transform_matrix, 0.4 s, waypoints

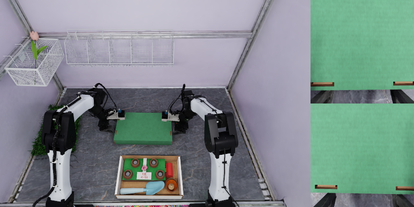R 404 -164 34, 0 44 -90, 100 -4 -1, 77. L 419 166 33, -4 -43 -90, -100 3 3, 78. Camera -128 -54 864, 65 -1 -76, -1 -100 0
right matrix: 0.038 0.999 0.003 0.404 0.897 -0.035 0.441 -0.164 0.441 -0.014 -0.897 0.034; gripper: 0.077
left matrix: -0.018 -0.999 -0.039 0.419 -0.903 0.032 -0.429 0.166 0.429 0.027 -0.903 0.033; gripper: 0.078

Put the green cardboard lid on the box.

right matrix: 0.033 0.999 -0.001 0.395 0.887 -0.029 0.460 -0.159 0.460 -0.016 -0.888 0.072; gripper: 0.078
left matrix: -0.026 -0.999 -0.036 0.411 -0.884 0.040 -0.466 0.150 0.467 0.019 -0.884 0.072
